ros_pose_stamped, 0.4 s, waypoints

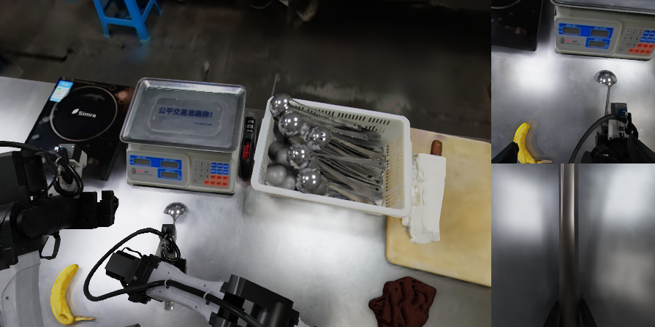R 195 168 21, 31 1 -95, -1 -100 -2, 14. L 272 275 309, 47 -1 -89, 1 -100 1, 92. Camera 64 -40 903, 45 1 -89, 1 -100 -1
right_pose: {position: {x: 0.1954, y: 0.1676, z: 0.0208}, orientation: {x: -0.987, y: 0.008, z: -0.157, w: 0.007}}
right_gripper: {position: 0.0143}
left_pose: {position: {x: 0.2720, y: 0.2754, z: 0.3089}, orientation: {x: 0.971, y: 0.005, z: 0.240, w: 0.005}}
left_gripper: {position: 0.0918}

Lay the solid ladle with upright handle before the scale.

right_pose: {position: {x: 0.1903, y: 0.1620, z: 0.0339}, orientation: {x: -0.988, y: 0.001, z: -0.152, w: -0.012}}
right_gripper: {position: 0.0446}
left_pose: {position: {x: 0.2720, y: 0.2755, z: 0.3090}, orientation: {x: 0.971, y: 0.005, z: 0.240, w: 0.005}}
